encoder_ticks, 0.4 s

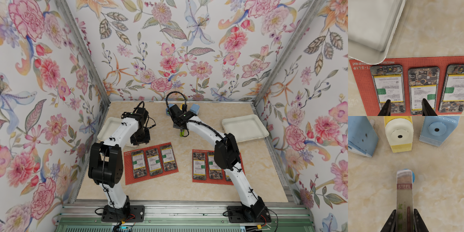R joints 40 142 130 -54 26 43, 486 6 90, 56 -9 -82, -16 -99 0, 18. L joints -11 103 81 -65 -1 -24, 336 244 105, 6 1 -100, 23 -97 0, 38. Camera -113 67 913, 63 -1 -78, 0 -100 1
2503,3660,3523,1438,2341,2538,18,1924,3221,2974,1304,2033,1776,38

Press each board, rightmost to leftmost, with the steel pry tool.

2495,3682,3498,1494,2350,2528,5,1924,3221,2974,1304,2033,1776,38
